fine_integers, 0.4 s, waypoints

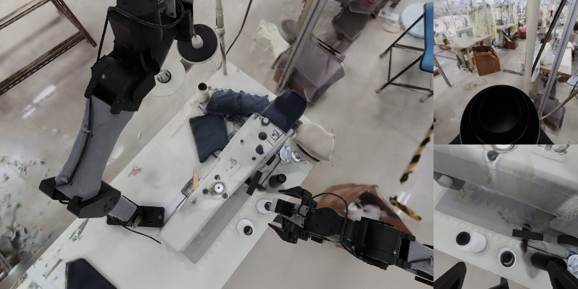R 50 -147 203, 24 69 -69, 95 -30 2, 91. L 465 116 493, 96 -19 -19, -20 -98 -4, 50. Camera 48 5 890, 25 4 -97, 5 -100 -2
5006,-14745,20320,-20392,-15041,-8976,9114,46460,11606,49286,23343,-2663,19350,5008

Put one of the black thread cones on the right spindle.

5002,-14758,20305,-20392,-15042,-8975,9160,47480,11727,51807,22331,-1334,20346,3042
